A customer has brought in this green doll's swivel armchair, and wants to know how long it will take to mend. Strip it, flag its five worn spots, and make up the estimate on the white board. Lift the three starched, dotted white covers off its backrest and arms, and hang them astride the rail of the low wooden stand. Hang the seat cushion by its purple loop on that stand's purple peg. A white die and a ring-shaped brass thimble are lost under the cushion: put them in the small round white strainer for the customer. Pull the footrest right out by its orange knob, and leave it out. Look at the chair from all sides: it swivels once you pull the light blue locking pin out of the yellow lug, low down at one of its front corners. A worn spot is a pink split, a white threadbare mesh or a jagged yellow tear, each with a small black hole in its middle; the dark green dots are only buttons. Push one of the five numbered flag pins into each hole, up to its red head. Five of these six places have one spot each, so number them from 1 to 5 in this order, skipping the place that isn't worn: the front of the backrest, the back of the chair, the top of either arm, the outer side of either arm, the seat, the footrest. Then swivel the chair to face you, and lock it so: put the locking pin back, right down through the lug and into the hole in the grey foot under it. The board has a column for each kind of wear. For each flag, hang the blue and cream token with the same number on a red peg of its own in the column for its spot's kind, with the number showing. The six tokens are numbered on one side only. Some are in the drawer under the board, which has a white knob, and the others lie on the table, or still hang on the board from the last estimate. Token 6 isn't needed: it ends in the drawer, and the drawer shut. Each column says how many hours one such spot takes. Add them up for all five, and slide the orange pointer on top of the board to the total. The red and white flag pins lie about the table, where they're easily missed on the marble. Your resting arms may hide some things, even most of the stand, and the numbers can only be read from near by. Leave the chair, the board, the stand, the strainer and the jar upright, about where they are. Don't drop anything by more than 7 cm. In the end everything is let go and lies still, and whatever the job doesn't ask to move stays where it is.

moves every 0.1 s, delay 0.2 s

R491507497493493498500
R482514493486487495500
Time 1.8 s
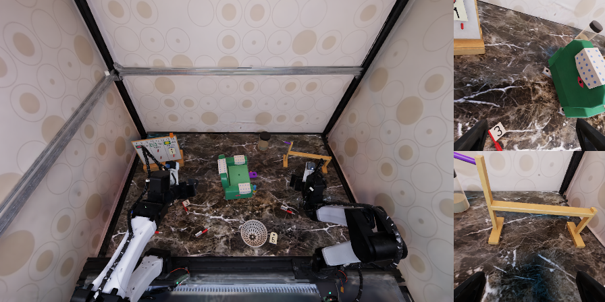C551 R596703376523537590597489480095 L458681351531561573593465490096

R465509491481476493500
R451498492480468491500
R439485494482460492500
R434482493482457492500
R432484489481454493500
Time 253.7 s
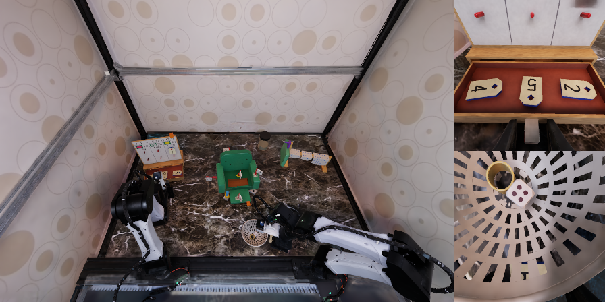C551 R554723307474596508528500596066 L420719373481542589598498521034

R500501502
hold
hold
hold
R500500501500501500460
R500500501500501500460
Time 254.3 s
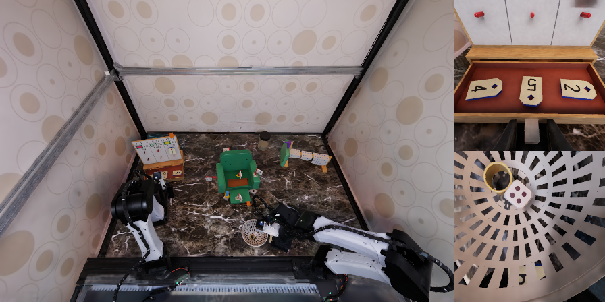C551 R553723308475596508528500596066 L420719373481542589598498521034

R500500501500500500460
R500500501500500500460
R500500500500500500460
R500500500500500500460
hold
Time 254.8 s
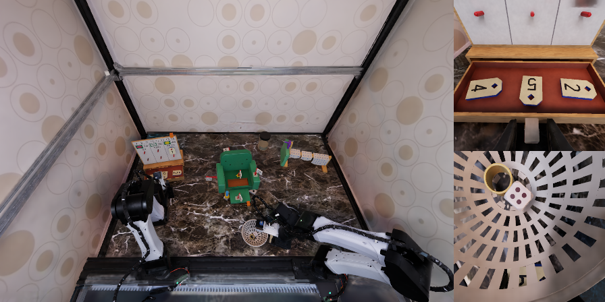C551 R553723308475596508528500596045 L420720373481543589598498521034

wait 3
R506496495497500497490 L501501493498499500500
R512493490495500495490 L503503487496499500500
R519475484494499493490 L505497472494499499500
R523457480494499494490 L508495459491499498500
R527445478497500498490 L504498457488497497500
R534445473499502499490 L499505461485495496500
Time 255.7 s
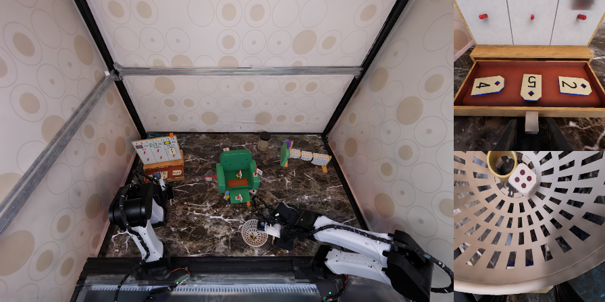C551 R556718306479598505528501596045 L421716368482544588598498521034

R511453478500498500490 L493518466480492494500
R483457486501495502490 L490527465476491492500
R453470498500490502490 L486528466474488490500
R438483506500490503490 L484523469475487490500
R433492511501490503490 L483518469475486489500
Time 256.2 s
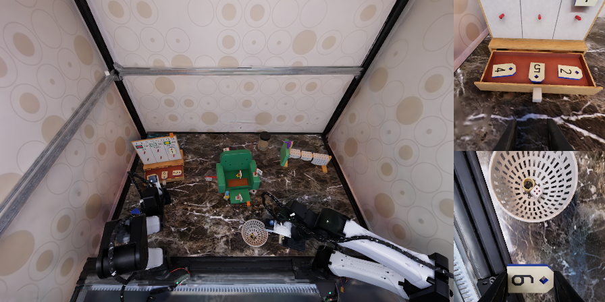C551 R553698301472596507521499598045 L420712358479555580596498527034

R430492512502489504490 L482518466474486488500
R428489514503489506490 L481517463472484486500
R427490514502489506490 L482516461471483485500
R428498515502490506490 L482514458470482484500
R429505515502491505490 L482514455468481482500
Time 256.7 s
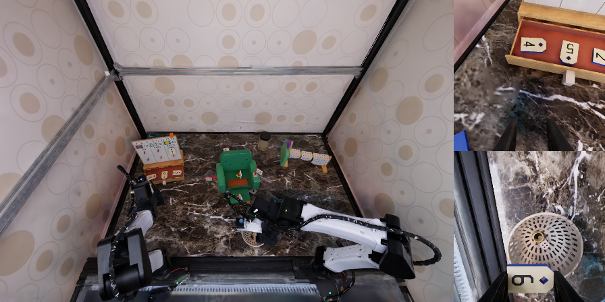C551 R528699306476597502508500600045 L411712351474576560590495544034

R433515515502493505490 L480515454467480481500
R435521515501495505490 L480514455467479480500
R443526513501497505490 L483512461472482482500
R447528512501497505490 L485510467476484484500
R463525507500497505490 L491510474483488488500
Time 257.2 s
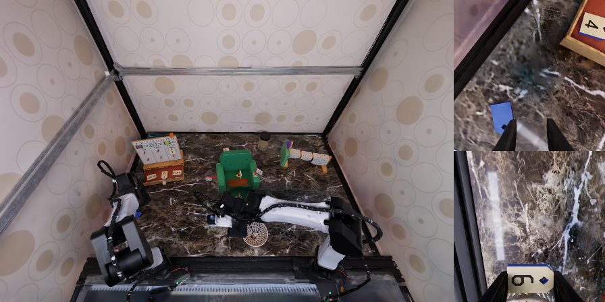C551 R504709313476597502502499600045 L399710341479594528575497566034

R476521503500498504490 L494509482487491491500
R488512498500498503490 L499508487492495494500
R494507496499498502490 L500507492494496496500
R499505494 L501506493496497497500
R501505493498498499490 L502506494496497497500
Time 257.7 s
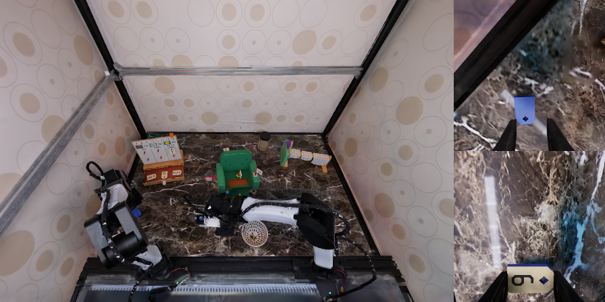C551 R496718316474596503502498600045 L395711338484597517569499572034

R501504493498498499490 L501506494496497498500
R500503494498498499490 L501506494496497498500
R500503494498498500490 L501506494496497498500
R499503494 L501506494496498497500
R498504494 L501506495496498498500
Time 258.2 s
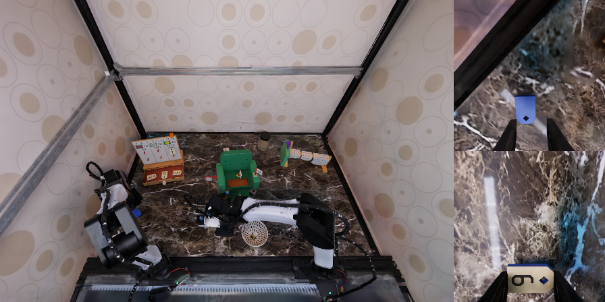C551 R496719316474596503502498600045 L395711337485597516569499573034

R497506495 L501504496497498499500
R498509495 L500502497
R499510496
R500508496
R500506496
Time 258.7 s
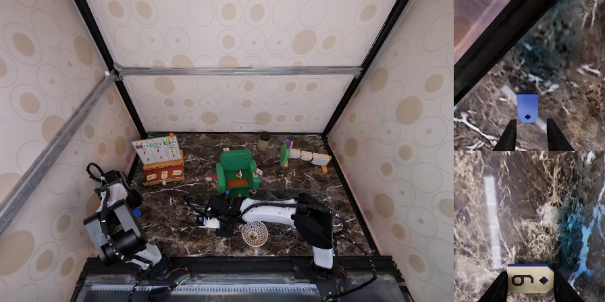C551 R496721316474597502502498600045 L396712336486598513567500574034

R499503496
R499502496
R499501496
R499501496
R499501496
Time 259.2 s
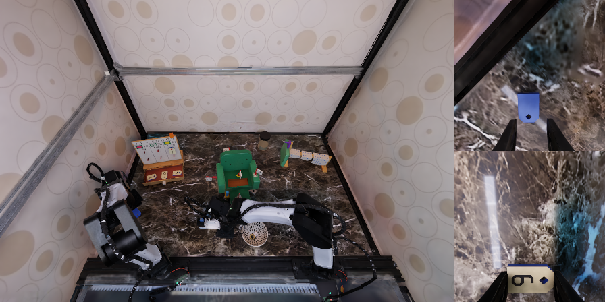C551 R496722315474597502502498600045 L395712336486598513567500574034

R499500496
R500500497
R500500498
hold
hold
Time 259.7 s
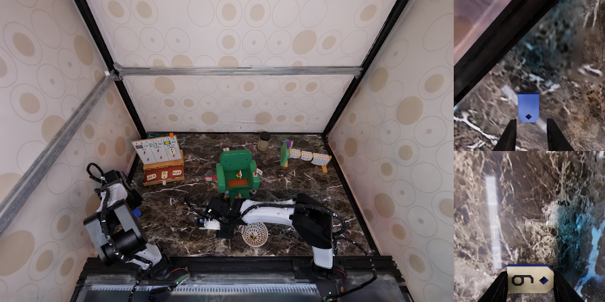C551 R496722315474597501501500600045 L395712336486598512567500574034

hold
hold
R500499500500500499514
R500499500500500499510
R500499500500500500509
hold
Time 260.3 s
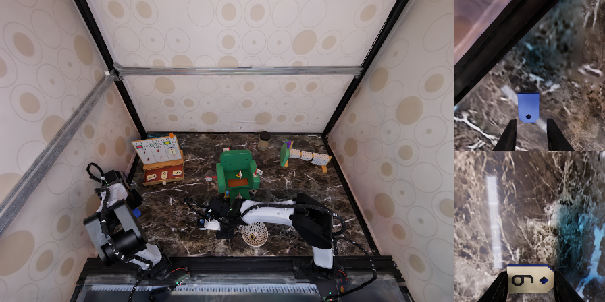C551 R496722314474596500500500600055 L395712336486598512567500574034

hold
hold
L501500501500501500518
L501500501500501500518
L499507500500500500510
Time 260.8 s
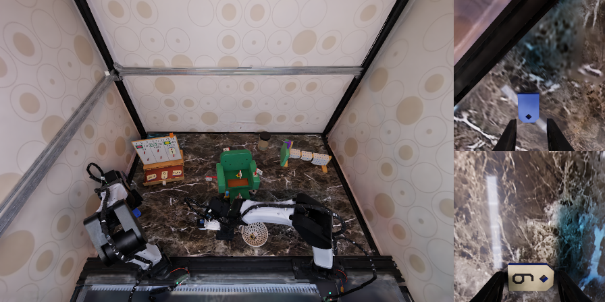C551 R496722314474596500500500600055 L395712336486598512567500574042

L497513500500499500500
L497518500500498500500
L498520498
L498517498
L497513499
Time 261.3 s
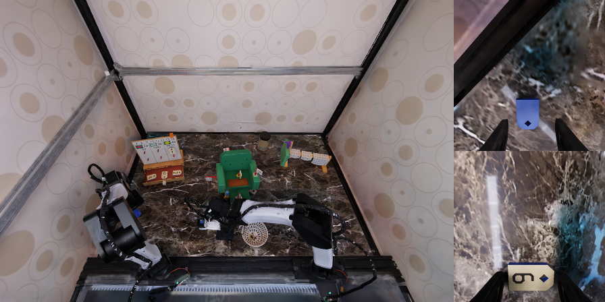C551 R496722314474597500500500600055 L395716337486598512567500574052

L498511499
L499511498
L500512497
L500512497
L501511497
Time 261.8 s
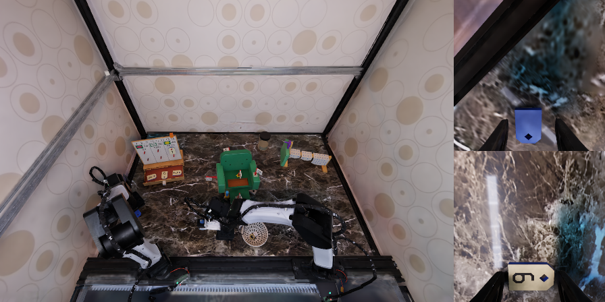C551 R496722314474597500500500600055 L394720337486598513566500575052

L501508497
L501505497
L501504497
L501504496
L501504496
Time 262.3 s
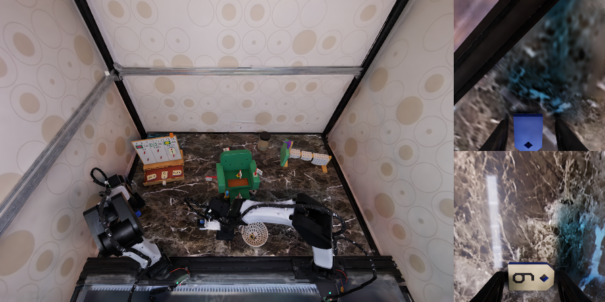C551 R496722314474597500500500600055 L394721337485598513566500575052

L501502498
L501502498
L501502498
L501502498
L501501498500499499460
L501500498500499499460
L501500497499499499467
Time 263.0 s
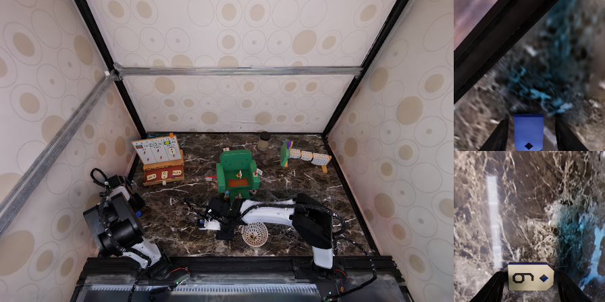C551 R496722314474597500500500600055 L394722337485598513566500575033

L502500497499499499472
L502500497499499499472
L502500497499499499472
L502500497
L502500497
L501500497
L501500498
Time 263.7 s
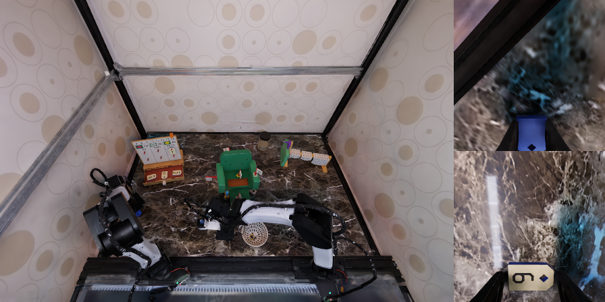C551 R496722314474597500500500600055 L394722337485598514566499575029

hold
hold
R503497499500500498521 L505495496498500497490
R506495498499500497521 L510490493497499495490
R499479498498502501512 L521472495505498491490
R492465499498504506500 L531455501514496489490
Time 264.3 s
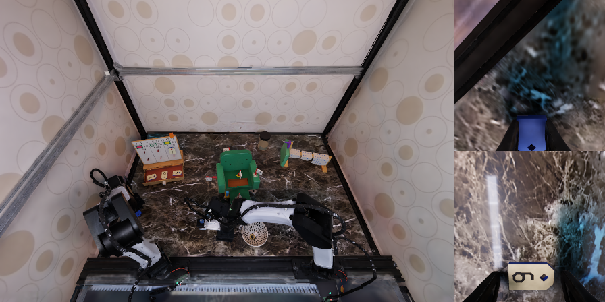C551 R496722314475597500500500600075 L395722336487598512565500576029

R489452502495511520500 L546446506527495484490
R489444504492518533500 L561450507535495479490
R498446504490520539500 L573460500535497471490
R501451508488521540500 L578463497533499466490
R500454509487519541500 L576459499530502464490
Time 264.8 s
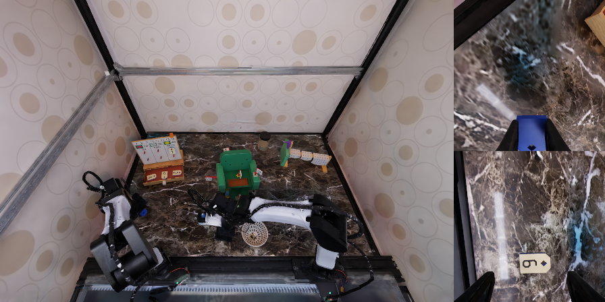C551 R496708313454589499511507599075 L411707331502593536556469577029

R499452508487517542500 L576456499529505462490
R501449507488513542500 L575455498526508460490
R502445506490511543500 L575454495523510459490
R503444506492507542500 L572452496519513459490
R505445505493505541500 L569450497517516459490
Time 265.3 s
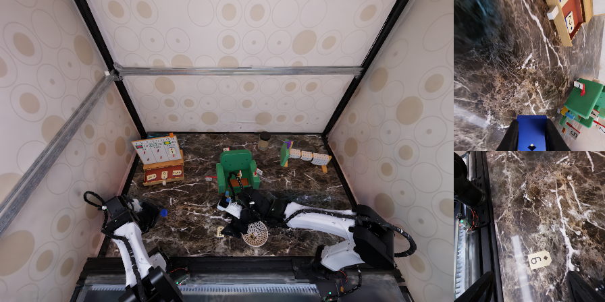C551 R501695315421561501525531592075 L437696327537569562533428561029

R506446504494502539500 L568450497513520460490
R509447503496500537500 L567451496510522461490
R510448502498497534500 L564452494508524465490
R512449501500496532500 L558452495507524470490
R511455502502497528500 L549455496506522475490
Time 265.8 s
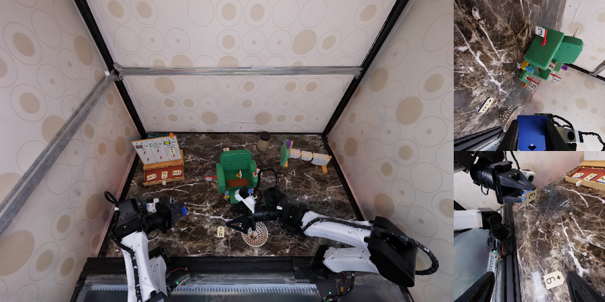C551 R504683316403525502514549586075 L461684324575538554507414551029

R510462503503498524500 L542457497506520479490
R499475504503500517500 L536461497505518483490
R489488505502501510500 L534461497506518485490
R487497503500501505500 L533463499507516488490
R489496501501501503500 L533468500507514489490
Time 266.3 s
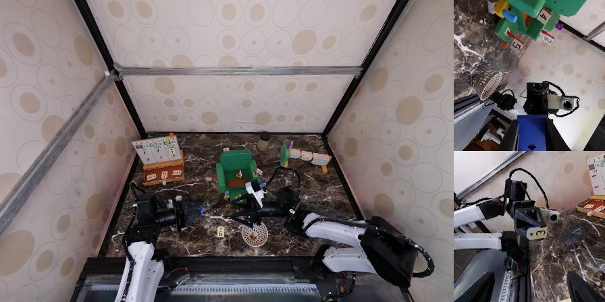C551 R505673318400503500501551586075 L478676322592519533499415553029

R493490502502502504500 L530475502507510492490
R496489504503502504500 L527480504508505495490
R498492505502503504500 L519483502509504496490
R499493505502503504500 L514487499509504497490
R499493505502503503500 L508487499509503497490
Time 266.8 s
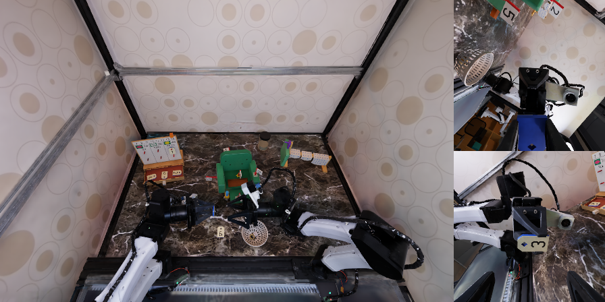C551 R502674317400503498500552585075 L489674320597513519500417556029

R499493505502503503500 L505486500509502498490
R499494504502502503500 L504485499509502498490
R499495503501502502500 L504485499509502498490
R499497501 L504485499509503498490
L504485498509503497490
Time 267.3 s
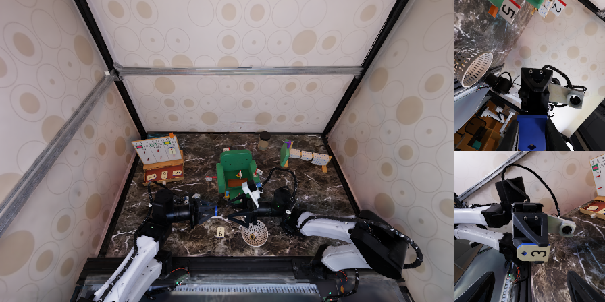C551 R502673318400501500500551586075 L490675321597513520500418557029

L503485499508503498490
L502488499507502498490
L501491499505502499490
L501492499504502499490
L501494499
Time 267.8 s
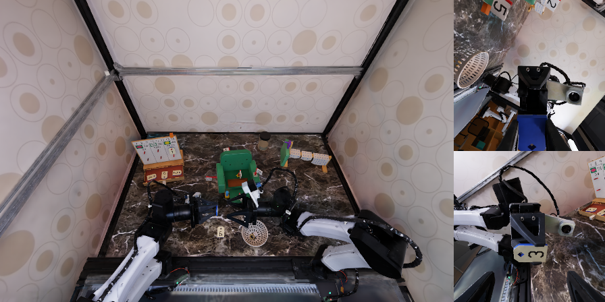C551 R501673318400500501501551586075 L491673321598511519499415552029

L501496499
hold
hold
hold
hold
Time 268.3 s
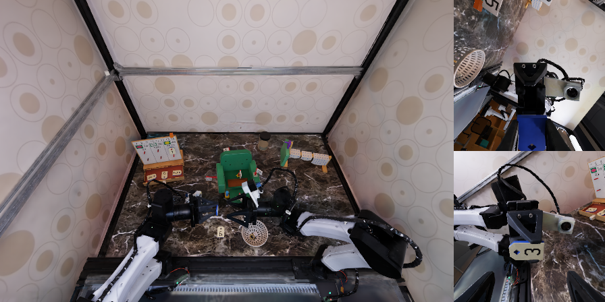C551 R501673318400500501501551586075 L491671320598509518499413550029

R495498500500500501500
R490498499
R485497500501500502500
R484500502
R488503503
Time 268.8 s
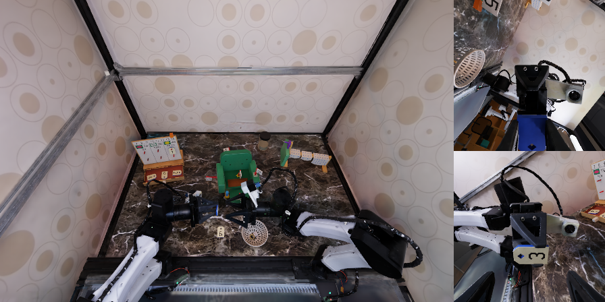C551 R499671317400499499499550587075 L491671320598509518499413549029

R491502503500502501500
R491502504
R490503504
R490503504
R490503503
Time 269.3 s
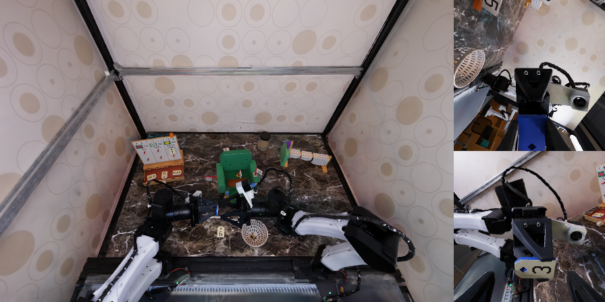C551 R495670317400498500498549587075 L491671320598509518499413549029

R491503503
R494505503
R497506504
R498506503
R498506503
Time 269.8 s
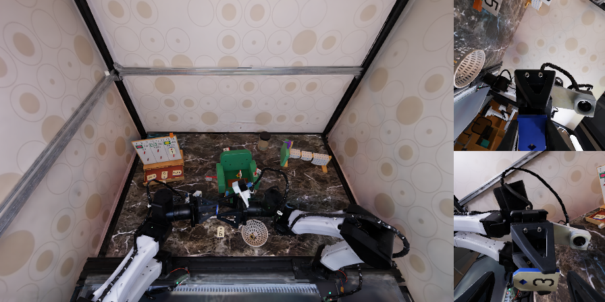C551 R492670317400497500499549587075 L491671320598509518499413549029

R499506503
R499505502
R500502501
hold
hold
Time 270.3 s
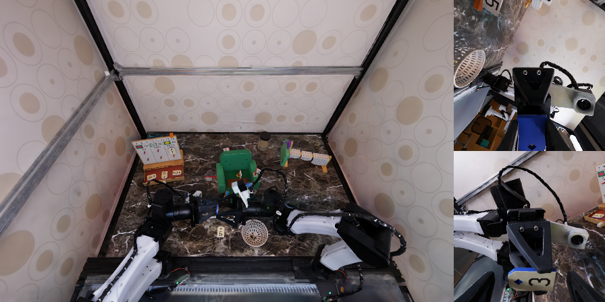C551 R492671318400498501499549587075 L491671320598510518500413550029

R500501501499501500463
R500502501499501499463
R500502500499501499480
R500502500500500499494
R500502500500500499494
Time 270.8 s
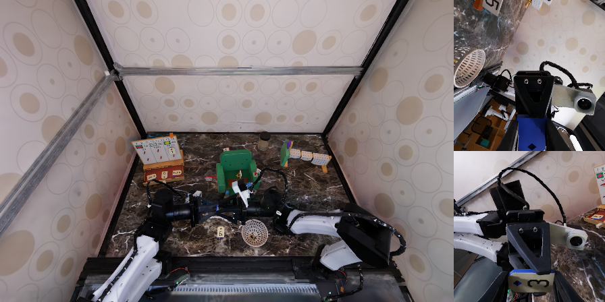C551 R492671318400497501500550587045 L491671320598510517500413550029

R500502500500500499494
R500502500499500499504
R500502500
R500502500
R500502500
R500502500
R500502500
R500502499
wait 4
L499500501500500500514
L499500501500500500514
L499500501500499500513
R501497500
R501495500
R501495500
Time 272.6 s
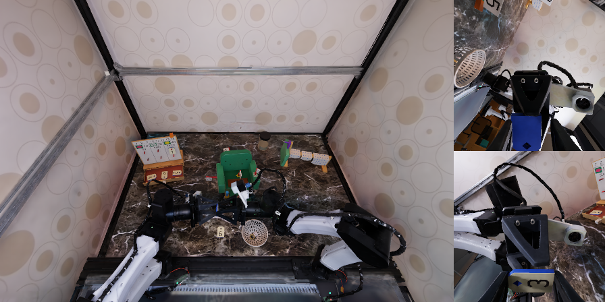C551 R492672318400500502501551586045 L491671320598510518500413550042

R501496500
R501496500
R501496500
R501496500
R501496499
R500497499
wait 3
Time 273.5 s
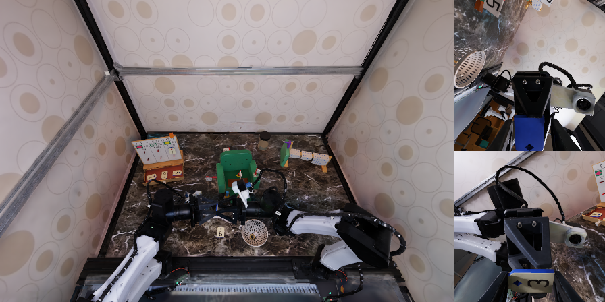C551 R492671318400498502501550586045 L491671321598510518499413550042

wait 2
R506507501502501497500 L496503493498503500500
R512514502503501494500 L491506487497506501500
R511528504510503484500 L484506485498506501500
R507540508517505475500 L480503483500507501500
R502545509522504469500 L478499487505504502500
